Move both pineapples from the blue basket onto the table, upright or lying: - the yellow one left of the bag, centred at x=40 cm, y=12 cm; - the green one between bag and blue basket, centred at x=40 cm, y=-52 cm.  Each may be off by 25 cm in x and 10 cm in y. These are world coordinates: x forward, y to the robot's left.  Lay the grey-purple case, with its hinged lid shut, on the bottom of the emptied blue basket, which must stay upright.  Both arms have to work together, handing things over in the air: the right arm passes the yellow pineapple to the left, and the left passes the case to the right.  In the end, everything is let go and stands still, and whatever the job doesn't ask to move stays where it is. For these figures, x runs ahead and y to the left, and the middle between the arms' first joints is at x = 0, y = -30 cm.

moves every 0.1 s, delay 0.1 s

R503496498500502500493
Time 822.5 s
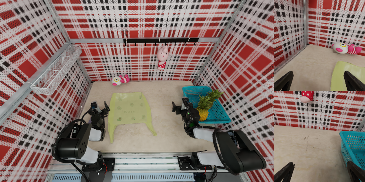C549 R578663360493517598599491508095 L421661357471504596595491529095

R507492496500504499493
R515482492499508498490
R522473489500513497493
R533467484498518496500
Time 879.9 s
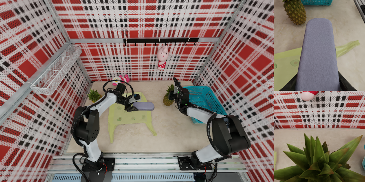C549 R566658384489537592599506509028 L498665349577564499499499400060

R500509498
R500509498497500500490
R500508498
R500509498497500500490
R500509498497500500490
R500509498497500500490
R500509498497500500490
R500509498497499500490
R500509498497499500490
R500508498497499500490
R500508498497500500490
R500508498497500500540
R500507498497499500540
R500507497497499500540
R500510496495499499516
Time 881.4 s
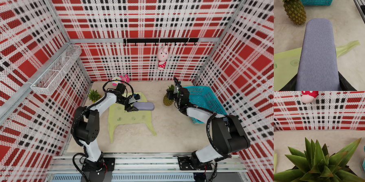C549 R566656385489535593599507509071 L498664349577564499499499400060

R500511496494499499510
R500511495494499499500
R500510492494499499500
R501508488494499499500
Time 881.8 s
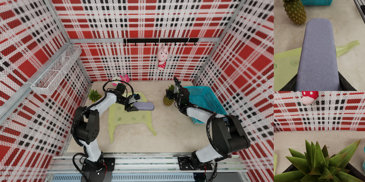C549 R566656385489534593599507509080 L498664349577564499499499400060

R502502478494499499500
R503496467494499499500
R503489457494499499500
R503486453494499498500
R504495459492499498500
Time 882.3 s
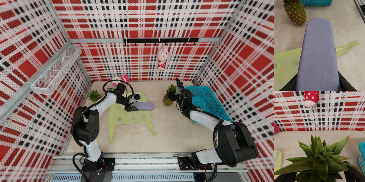C549 R566648376488531594599507510080 L498664349577564499499499400060

R503504459490496497505
R502511458487493496505
R497517457485487495506
R492517460485482494500
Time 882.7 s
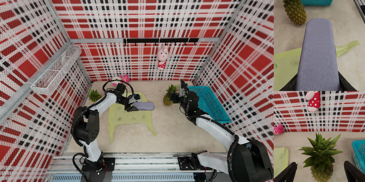C549 R566643368486531594599508513086 L498664349577564499499499400060

R488522463485476493505
R486528465484473492500
R483528464484471492505
R480525463484469492500
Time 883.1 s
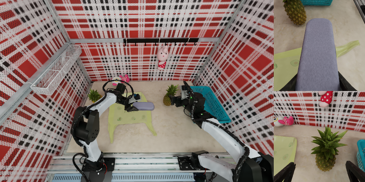C549 R564644360468539586594505533092 L498664349577564499499499400060

R477520464486468493500
R476514466488468494500
R474510469489468494500
R473512471489468494500
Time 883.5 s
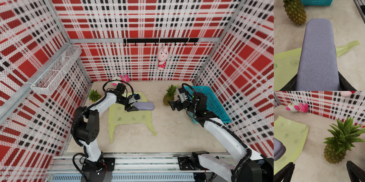C549 R558646353449547572582502556094 L498664349577564499499499400060

R473515473488469493500
R473517472488469493500
R473515474488469493500
R473513474489469493500
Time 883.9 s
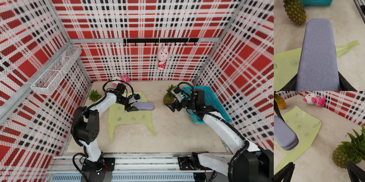C549 R552648352437555555565500576094 L498664349577564499499499400060

R472512476490468493500
R473512477490468493500
R474511479490469493500
R475511479490469493500
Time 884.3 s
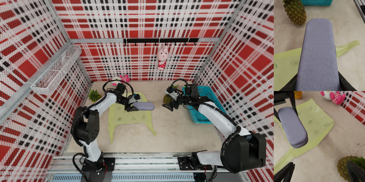C549 R545649353430561538546497589094 L498664349577564499499499400060

R483509476490477495500
R485508474490479496500
R488507473489480497500
R487505477489480497500
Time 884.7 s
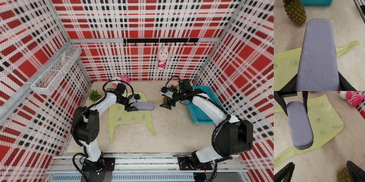C549 R539651354428566523526495596094 L498664349577564499499499400060

R490505477489484498500
R492505474489486498500
R493504474488487499500
R491502477489487499500
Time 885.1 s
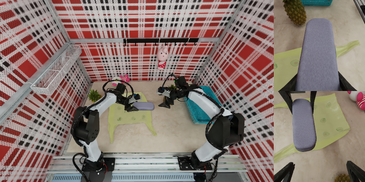C549 R536651355429569513513494599094 L498664349577564499499499400060

R493503477488488499500
R494504475488489499500
R496503475488490499500
R497502475488492500500
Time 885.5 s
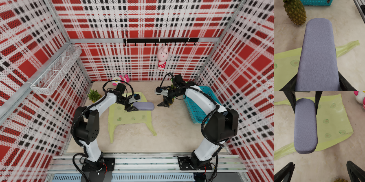C549 R533652355430571507504494600094 L498664349577564499499499400060

R499501476488494500500
R500501475488496501500
R500500476489496501500
R500501477489496501500
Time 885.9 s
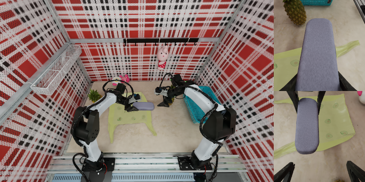C549 R533652355431572505501495600094 L498664349577564499499499400060

R500501477489497501500
R500501477488497501500
R500501477488497501500
R500501477488497501500
R500500477489497501500
R500500477489497501500
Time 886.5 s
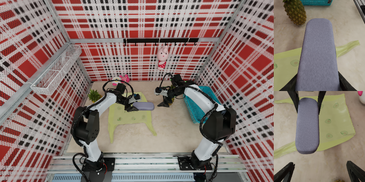C549 R533652355431572504501495600094 L498664349577564499499499400060

R500500479489497501500
R501500480490497501500
R501500481490498501500
R501501481490498501500
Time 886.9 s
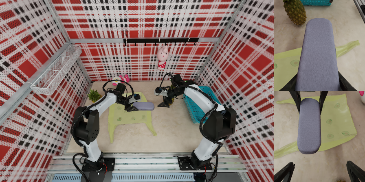C549 R533652354430572503500496600094 L498664349577564499499499400060

R501501481490498501500
R501501481490498501500
R501501481490498501500
R501501481490498501500
R501501481490498501500
R501501483491498500500
R501502486492499500500
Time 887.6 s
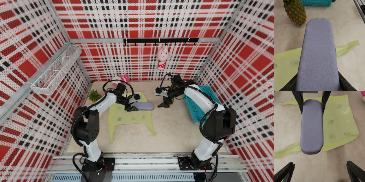C549 R532652352430571500499499600094 L498664349577564499499499400060

R502502490494500500500
R502502492495500499500
R502502492495500499500
R502502492495500499500
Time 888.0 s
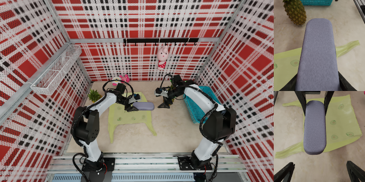C549 R532652351429571498498501600094 L498664349577564499499499400060

R502502493496500499500
R502502493496500499500
R502502494496500499500
R499506493496500499500
R496509493496500499500
R488517491496500499500
R481525490495501499500
R479530491495502499500
R481526495496503499500
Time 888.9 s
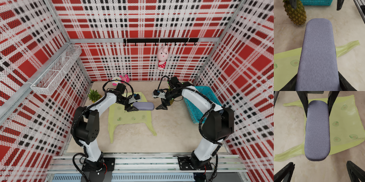C549 R528656349429570496496502600094 L498664349577564499499499400060

R486522499497504498500
R493516500498504498500
R495517500497504497500
R497518499497504496500
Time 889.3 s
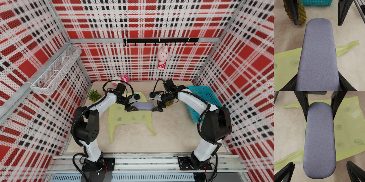C549 R522660349427569496496501600094 L498664349577564499499499400060

R497518498496503496500
R498519497496503496500
R499518497496503496500
R500518496496503495500
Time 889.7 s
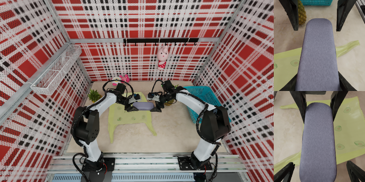C549 R519662349427568497497501600094 L498664349577564499499499400060

R499518496496503495500
R500518496496503495500
R502516497496503495500
R504514497496503496500
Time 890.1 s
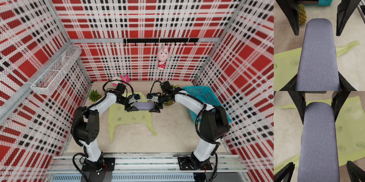C549 R517663349427569497497501600094 L498664349577564499499499400060

R505513497496503496500
R505512496496503496500
R505512496496503496500
R505512495496502495500
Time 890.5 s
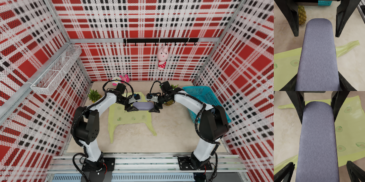C549 R517664350427568497497501600094 L498664349577564499499499400060

R505512495496502495500
R505512495496502495500
R506512495496502495500
R506512495496502495500
R506511495496502496500
R506512496496502496500
R506512495496502495500
R506512495496502495500
R506511496496502496500
R506511496496502496500
R506511495496502496500
R506511495496502496500
R506511495496502496500
R506511495496502496500
R506511495496502496500
R505510496496502496500
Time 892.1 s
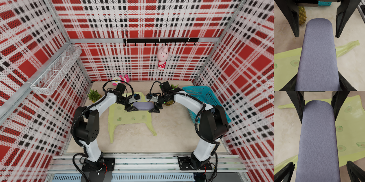C549 R517664349427569497497502600094 L498664349577564499499499400060

R504507497497502496500
R503505498498502497500
R502504498
R501503498
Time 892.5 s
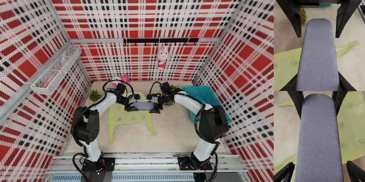C549 R518666349429571497499503600094 L498664349577564499499499400060

R501502498
hold
hold
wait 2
R500500499499500500460
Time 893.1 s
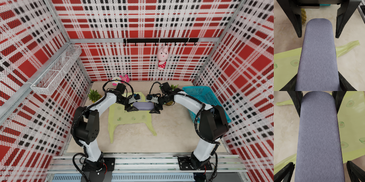C549 R519667349430571497499504600094 L498664349577564499499499400060

R500500499500500500460
R500499499500500500460
R500499500500500500460
R500499500500500500460
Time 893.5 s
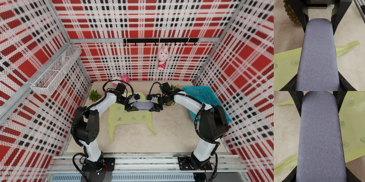C549 R519667348430571496499505600060 L498664350577564499500499400060

R500499500500500500460
hold
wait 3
L500500500500500500533
L500500500500500500533
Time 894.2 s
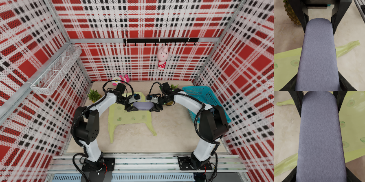C549 R519667348430571496499505600060 L498664349577564499500499400064

L500500500500500500527
R498497501 L499502501
R497497501 L499503501
R497497502 L499503501
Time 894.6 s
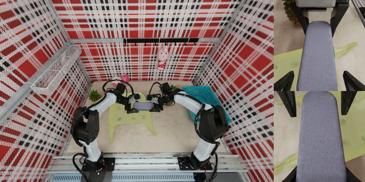C549 R519668348431572496500506600060 L498663349578562498499499400092

R497497502 L499503501
R497497501 L499504501
R497497502 L499503501
R497497502 L499503501
R497497502 L499503501
R497497502 L496501501
R497497502 L493499501
R498496501 L484492500
R499496501 L477485498500499502500
R507495497501503502490 L472478494500494501500
R515493494501507502490 L471475489499490500500
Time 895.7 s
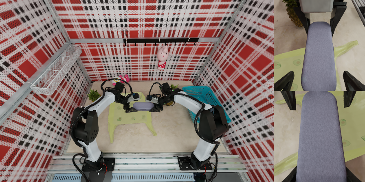C549 R519668348431572496500506600060 L495660350578563500500501400092

R528490488501512501490 L480480481498486499500
R537480488504516502490 L488490476495482499500
R533475495507515502490 L494501482494483500500
R533476496507516502490 L497504489495481500500
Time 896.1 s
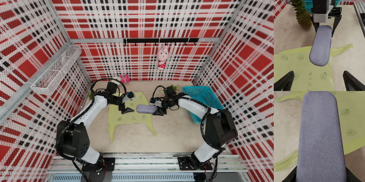C549 R527669342432573500511510599060 L489650344579560511511504401092

R534481495506517501490 L500504493496480500500
R537486491504518500490 L500505491496480500500
R540484490504519499490 L500502494498480499500
R541483491505520499490 L499502498498480499500
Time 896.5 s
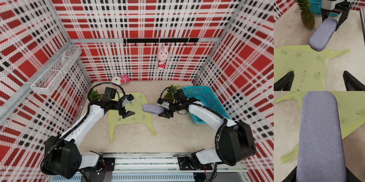C549 R539665337433573514529508595060 L489647337578558524528502404092

R539485490504518499490 L498504499498481500500
R541487489503519499490 L498506502498483501500
R542489489502519499490 L497507504498486501500
R541491488501518498490 L496509505498488501500
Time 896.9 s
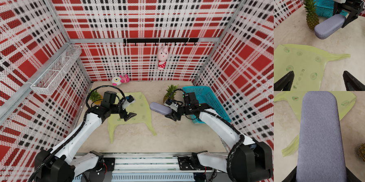C549 R550662334437573527545506589060 L490645334576557532538501408092

R542492489501518498490 L496511506498490502500
R544492490501518498490 L496512506498493502500
R542494491501518498490 L497511506499495502500
R543495493501518498490 L497512506499495502500
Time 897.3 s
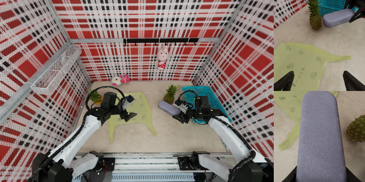C549 R563659331444573539562506579060 L490644334574557536543500410092

R543495495501517498490 L497512506499496502500
R541496497500516499490 L497512506499496502500
R542496500501516498490 L497511505499496502500
R542494502502515498490 L497511505499496502500
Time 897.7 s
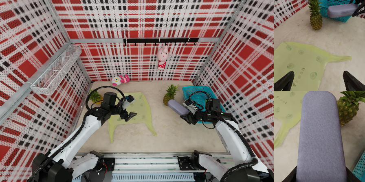C549 R577659330453574548577507564060 L489644334574557536544500410092

R540493504503514497490 L497511505499496502500
R541492509503515497490 L497511505499497502500
R541492515503515497490 L497511505499497502500
R540491518503515496490 L498510504499497502500
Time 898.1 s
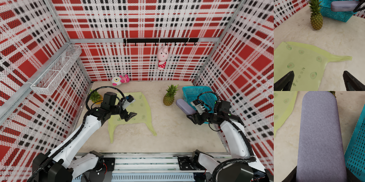C549 R590660330463576554587509548060 L489645334573557537545500411092

R542490524504517496490 L498509504499497502500
R544489528505518495490 L498510504499497502500
R544489529505518495490 L498509504
R547489531505519495490 L499509503
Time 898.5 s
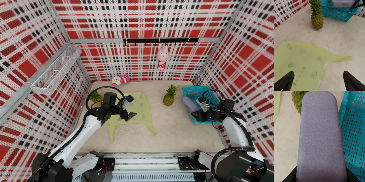C549 R600661335472577557594510533060 L489645335573558537546500411092

R548488532505520494490 L499509503
R548487531505519494490 L499509503
R549489531506520494490 L499509503
R551490532506520494490 L499509503
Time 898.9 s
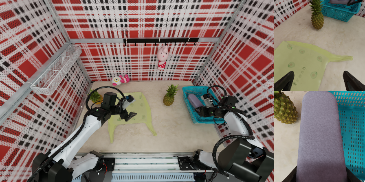C549 R611663343482579559598510516060 L489645335573558537546500411092

R547490530506519494490 L499509503
R545497529506517493490 L499508503
R544503528506516493490 L499505503
R539503525506513493490 L500503502
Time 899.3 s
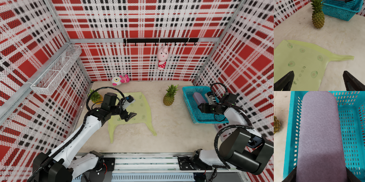C549 R621667349492580560600510501060 L489646335572558538547500412092

R535510523506510493490 L500503501
R531512521507507493490 L500504501
R527514519507506493490 L500503501
R522517513506505494490 L500504501
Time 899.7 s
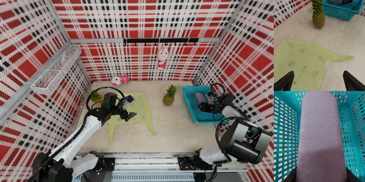C549 R626674354496580560599509495060 L489646335572558539547501412092

R518515509506504494490 L500503501
R516510509506503494490 L500504501
R516505509506503493490 L500503501
R516502509506502494490 L500503501
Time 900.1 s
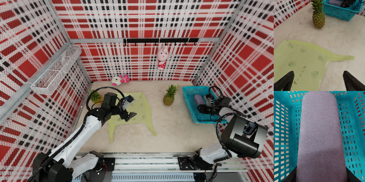C549 R628682355497579561599509494060 L489646335572558539547501412092

R514501507505502494490 L500503501
R513501506505502494490 L500503501
R512502505504502495490 L500503501
R512503504504502495490 L500503501
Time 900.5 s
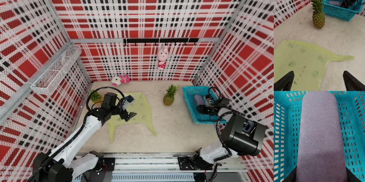C549 R629685356498579562599508493060 L489646335572558539547501412092

R512500504504502495490 L500503501
R511498504504502495490
R511496504504502495490
R512496504504502495490
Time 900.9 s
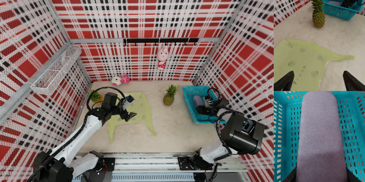C549 R629686356498579562599508494060 L489647335571559538547500412092

R511496503503502495490
R511496503503502496490
R511495503503502495490
R511495503503502495490
R511495503503502495490
R511495503503502495490
R511495503503502495490
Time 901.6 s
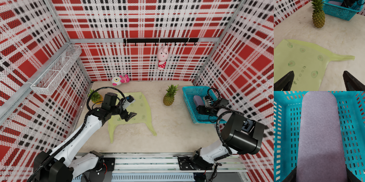C549 R629687356498578562600507493060 L489647336571559538547500412092

R509496502503502496490
R507496501502502497490
R504497501
R502497501
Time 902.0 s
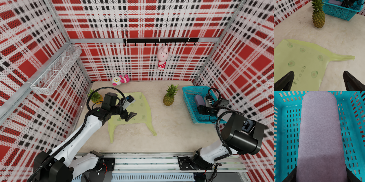C549 R631686356502577563600505492060 L489647335571559538547500412092

R502497501
R501497501
R501497501
R501497501
R501497501
R501497501
R501497501
R501497501
R501497501
R501497501
R501497501
R500498501
R500498501
R500498501
R500498500
R500501500
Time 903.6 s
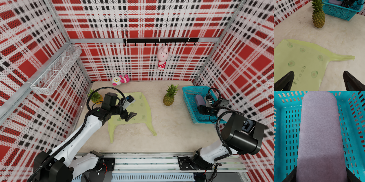C549 R632686357503577564600504491060 L489647335571559538547500412092

R500504500
R500505500
R499509499
R499512499
R499513498
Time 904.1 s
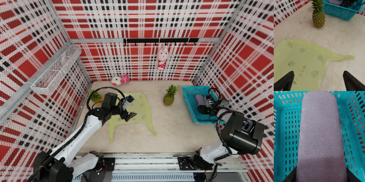C549 R632686357503576565600503491060 L489647335571559538547500412092

R499515498
R499516498
R499515499
R499515499
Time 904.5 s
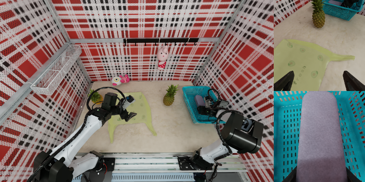C549 R632689357503576565600503491060 L489647335571559538547500412092

R499515499
R499514498
R498515498
R498515498
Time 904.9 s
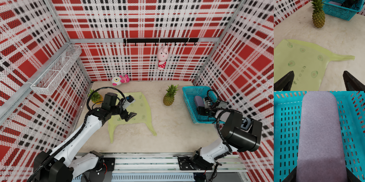C549 R632691357503576565600503491060 L489647335571559538547500412092

R498514498
R498515498
R499515498
R499514498
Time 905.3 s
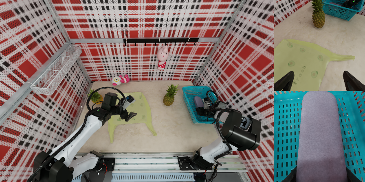C549 R632693357504576565600503491060 L489647335571559538547500412092

R498515498
R498515498
R498515498
R497518497
